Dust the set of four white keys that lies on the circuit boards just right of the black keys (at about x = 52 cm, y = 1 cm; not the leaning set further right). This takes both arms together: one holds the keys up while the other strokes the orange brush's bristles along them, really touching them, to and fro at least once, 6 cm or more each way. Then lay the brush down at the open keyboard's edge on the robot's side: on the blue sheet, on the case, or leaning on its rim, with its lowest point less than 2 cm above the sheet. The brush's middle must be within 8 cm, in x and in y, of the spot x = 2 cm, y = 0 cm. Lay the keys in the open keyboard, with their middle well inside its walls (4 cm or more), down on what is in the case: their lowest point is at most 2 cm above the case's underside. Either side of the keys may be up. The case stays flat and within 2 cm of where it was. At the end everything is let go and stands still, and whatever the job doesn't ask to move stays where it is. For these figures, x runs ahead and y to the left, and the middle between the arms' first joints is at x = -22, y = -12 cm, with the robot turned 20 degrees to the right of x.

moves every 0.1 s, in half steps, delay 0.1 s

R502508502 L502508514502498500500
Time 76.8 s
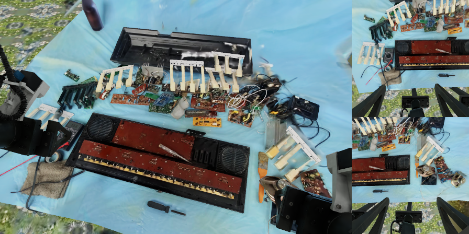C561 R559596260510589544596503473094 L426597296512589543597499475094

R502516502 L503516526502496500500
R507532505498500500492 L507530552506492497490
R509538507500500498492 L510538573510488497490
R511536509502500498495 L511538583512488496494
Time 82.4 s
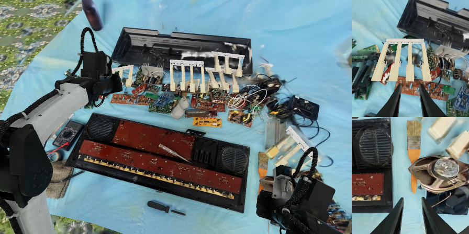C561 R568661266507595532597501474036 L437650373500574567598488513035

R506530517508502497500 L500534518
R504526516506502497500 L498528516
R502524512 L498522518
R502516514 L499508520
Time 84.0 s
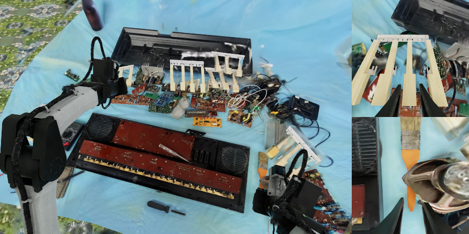C561 R571669270510593535596499473036 L438659379501573568598488512035

R492506497
R492506497
R492506497
R494506497
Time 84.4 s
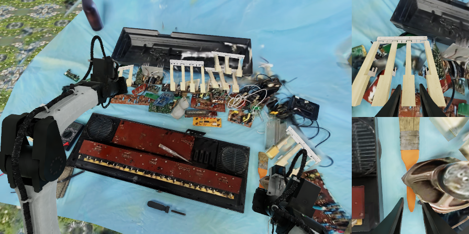C561 R571669270511593535596499472036 L438659379501573568599488511035

R493506495
R493506495 L496500501
R493506495 L496500501
R493506495
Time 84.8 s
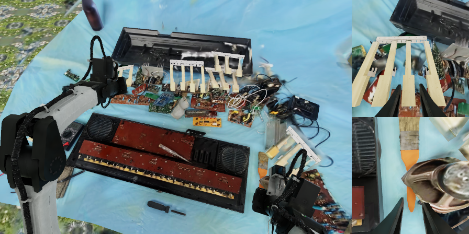C561 R571669270511593535596499472036 L438659379502573568599488511035

R493506495
R493506495
R493506495
R493506495 L496502499
R493506495 L494502497
R493506495 L494502497
R493506495 L494502497
R493506495498498502465 L497502496498500500465
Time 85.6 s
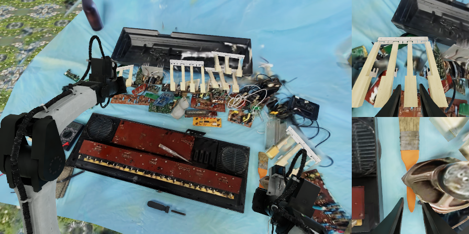C561 R571669270511593535596499472036 L437659379501573568599488511035

R493506495498498502465 L499502496498500500465
R491508491497498504485 L499504496498500500485
R493506491497498504485 L499502496498500500487
R493506491495498505485 L499504496498500500487
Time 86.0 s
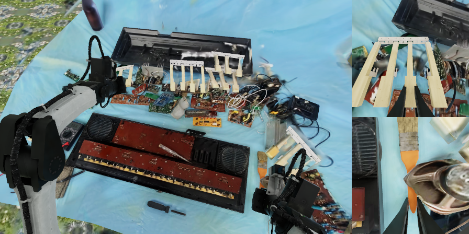C561 R571669271512592536596499472016 L437659379502573568599488511014

R493506491497498504490 L499502496498500500487
R493502493 L499492496
R493498493 L499482496
R485494492 L499458494
R475490493 L499434494
R462488491 L506420483502508502490
R450484488 L512412472506516503490
R454468488 L523418448509530505490
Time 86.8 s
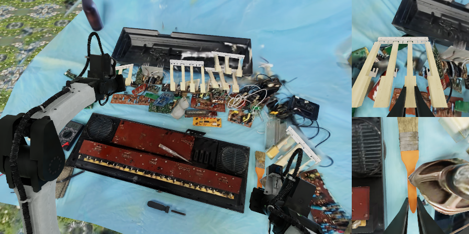C561 R567669271510593536597500474016 L437656378503574567599489509014

R466452488 L533424431513542506490
R485422492 L539434430515548508490
R498398500501504496490 L543438442521548507490
R506392511505502493490 L539440461523542505490
